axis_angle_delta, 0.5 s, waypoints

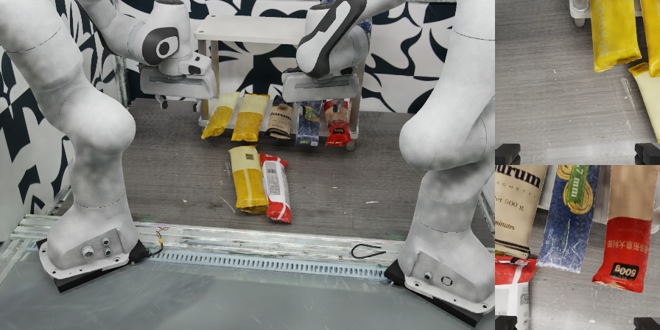R 399 -114 194, 5 -4 -100, 17 -98 5, 77. L 347 260 210, 6 0 -100, -9 -100 -1, 77. Camera -879 -59 826, 84 9 -54, 11 -99 0

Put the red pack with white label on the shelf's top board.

right position: -1.6 -9.0 1.4; rotation: 0.43 0.63 0.65 4.6; gripper: 7.8
left position: -2.6 -12.4 -6.6; rotation: 0.03 -0.22 0.97 9.4; gripper: 7.8
